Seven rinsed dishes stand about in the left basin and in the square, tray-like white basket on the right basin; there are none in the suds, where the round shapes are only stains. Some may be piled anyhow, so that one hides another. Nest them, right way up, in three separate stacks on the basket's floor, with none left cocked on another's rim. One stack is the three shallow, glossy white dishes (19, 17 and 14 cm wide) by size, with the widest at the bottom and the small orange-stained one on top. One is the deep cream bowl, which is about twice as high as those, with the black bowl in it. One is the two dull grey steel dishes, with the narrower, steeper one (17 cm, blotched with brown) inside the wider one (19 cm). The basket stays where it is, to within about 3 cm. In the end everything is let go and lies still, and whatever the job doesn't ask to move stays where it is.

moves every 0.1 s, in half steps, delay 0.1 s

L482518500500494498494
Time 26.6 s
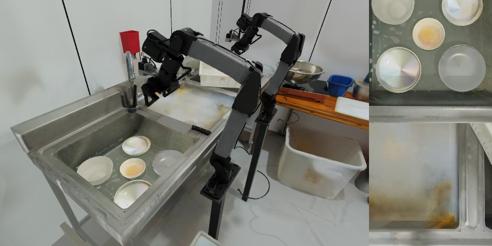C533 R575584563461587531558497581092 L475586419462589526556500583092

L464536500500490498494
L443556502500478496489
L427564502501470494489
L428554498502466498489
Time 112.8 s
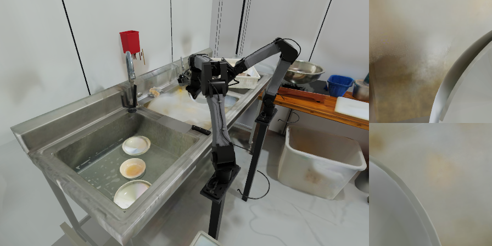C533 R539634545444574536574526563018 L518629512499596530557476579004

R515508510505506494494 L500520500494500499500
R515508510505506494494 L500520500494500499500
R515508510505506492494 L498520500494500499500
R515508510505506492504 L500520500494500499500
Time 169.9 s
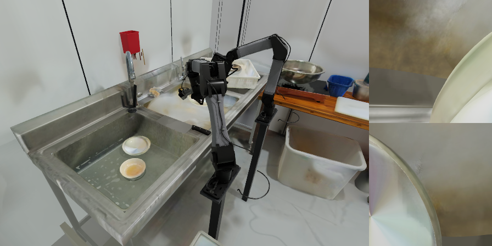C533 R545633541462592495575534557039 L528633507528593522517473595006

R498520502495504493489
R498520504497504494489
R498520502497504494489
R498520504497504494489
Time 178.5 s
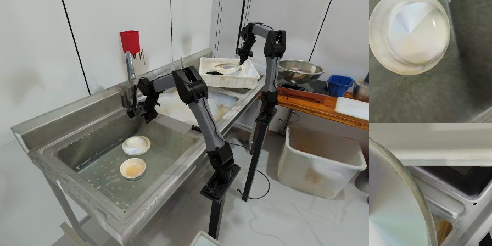C533 R599606602485597518598518487004 L443648487464589529444454569052

R513466513510506503500 L489620420469476492500
R520464518508512501500 L487636416469476491500
R515466514508508503500 L491626419469478492500
R511468511510506503500 L495624419467478490500
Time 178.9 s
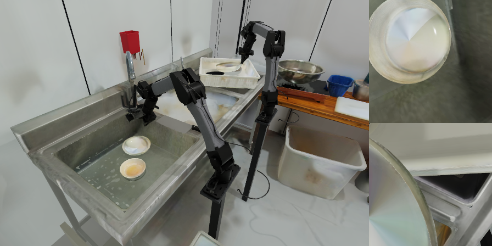C533 R602604605488597519596516479004 L441652487462588529443453567052

R519466514508510501500 L495634415467478490500
R513466511508506503500 L497622419469478491500
R531462532510518501500 L497642417469478491500
R528468523510514501500 L501634416467478490500
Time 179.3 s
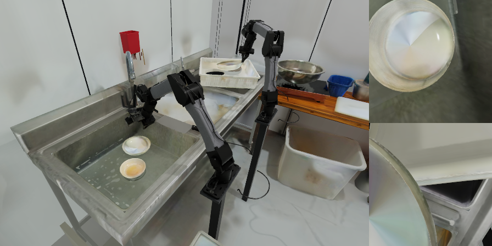C533 R604603608490597520595515473004 L439657487462588528442453567052

R521470514510510501500 L505624416467480490500
R530466523510516499500 L507636416467480490500
R522466521510512501500 L505624418469480491500
R518468518512508501500 L507622416467480490500
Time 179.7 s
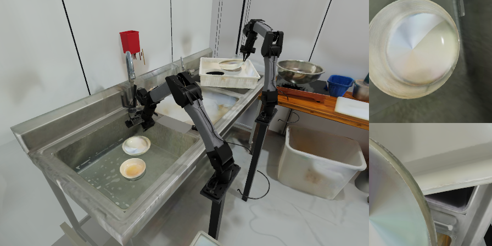C533 R608602612493597522592514464004 L438662487461588528442453567052

R515472508510506501500 L512618413467480488500
R527472525512514499500 L510620413469480491500
R525472525512512499500 L511618415469480489500
R522474523512508499500 L512616413467480488500
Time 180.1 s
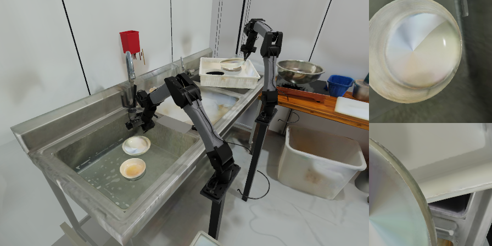C533 R610602615496597522590514458004 L438664487461588528442453567052

R535474530512516499500 L512622413467480488500
R525470527514512500500 L512614413467480488500
R529470529514514500500 L512616413467480488500
R536488534510518497500 L514610411467480488500
